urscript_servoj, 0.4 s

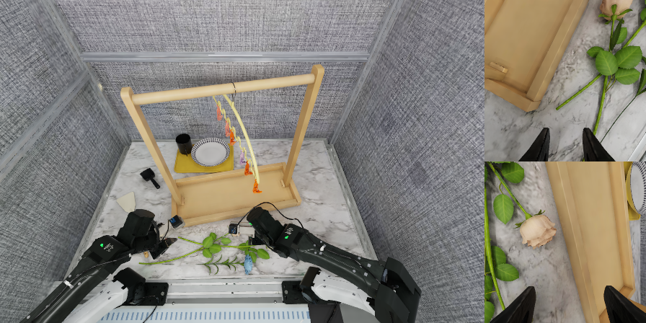R joints 52 60 35 -25 14 -45, 210 -100 113, 58 34 -74, 80 -8 59, 70. L joints -28 38 32 -50 8 26, 162 190 114, 43 -39 -81, -80 -58 -15, 34. Camera -119 -60 882, 63 -1 -77, -1 -100 0
servoj([0.9076, 1.0476, 0.6175, -0.4391, 0.2421, -0.7871]) # right
rq_move(62) # right
servoj([-0.4823, 0.6576, 0.5596, -0.8699, 0.1357, 0.4571]) # left
rq_move(162) # left

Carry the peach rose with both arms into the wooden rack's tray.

servoj([0.9939, 1.3007, 0.8045, -0.5590, 0.2519, -0.9610]) # right
servoj([-0.6398, 0.7646, 0.5677, -0.9114, 0.1382, 0.4587]) # left
rq_move(163) # left
